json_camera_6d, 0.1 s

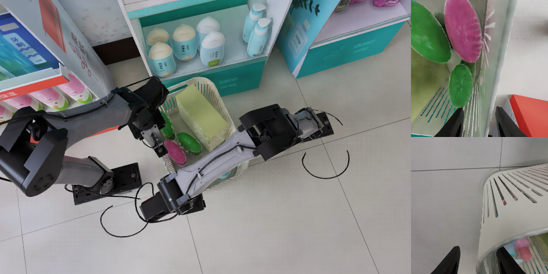R -35 177 814, 13 24 96, -23 -94 26, 45. L -173 -25 873, 5 23 97, -87 49 -7, 39. Camera 854, 0 -26 -97
{"right": {"position": [-0.035, 0.177, 0.814], "rotation": [-0.964, 0.257, 0.068, -0.231, -0.937, 0.262], "gripper": 0.045}, "left": {"position": [-0.173, -0.025, 0.873], "rotation": [0.494, 0.842, -0.219, -0.868, 0.491, -0.072], "gripper": 0.039}}

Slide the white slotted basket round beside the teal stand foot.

{"right": {"position": [-0.035, 0.173, 0.819], "rotation": [-0.964, 0.259, 0.063, -0.239, -0.944, 0.229], "gripper": 0.045}, "left": {"position": [-0.173, -0.025, 0.872], "rotation": [0.494, 0.841, -0.220, -0.868, 0.491, -0.071], "gripper": 0.039}}
